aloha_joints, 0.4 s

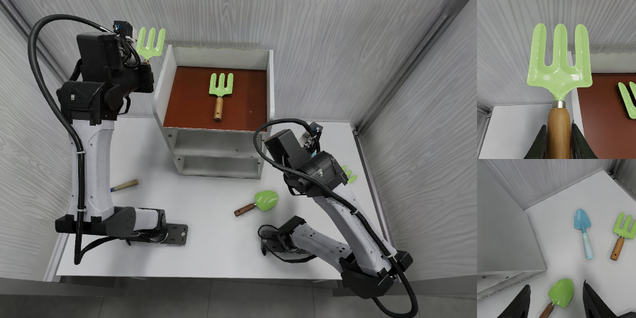R joints 41 50 71 -81 34 58, 186 -191 282, 68 -15 -72, -37 -91 -17, 49. L joints 0 74 110 -66 2 -1, 317 226 449, 87 -2 -49, -1 -100 2, 22. Camera -183 -45 904, 49 2 -87, 7 -100 2
[-0.003, 1.283, 1.911, -1.152, 0.030, -0.013, 0.23, 0.717, 0.874, 1.238, -1.420, 0.595, 1.014, 0.53]

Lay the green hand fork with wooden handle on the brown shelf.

[-0.286, 1.356, 2.010, -1.229, -0.245, -0.175, 0.00, 0.449, 0.796, 1.042, -1.286, 0.499, 0.848, 0.55]
